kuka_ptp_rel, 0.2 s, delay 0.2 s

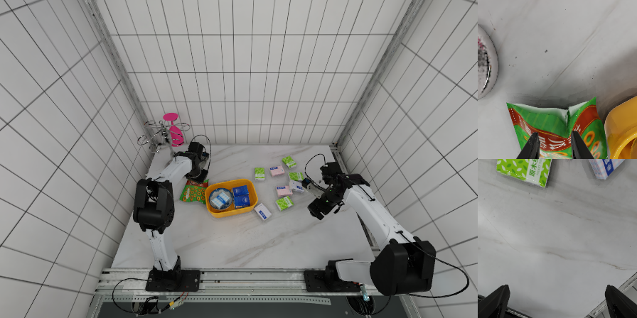R joints 5 76 63 -67 2 -35, 248 -286 143, 16 -1 -99, 63 -77 11, 93. L joints -8 111 85 -48 -4 13, 425 256 90, 29 4 -96, -34 -93 -14, 31. Camera -120 48 890, 65 1 -76, 0 -100 -1

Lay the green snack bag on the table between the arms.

L: PTP_REL {A1 -0.03, A2 1.50, A3 -0.40, A4 1.72, A5 -0.02, A6 0.05}
L: GRIP(29.8)
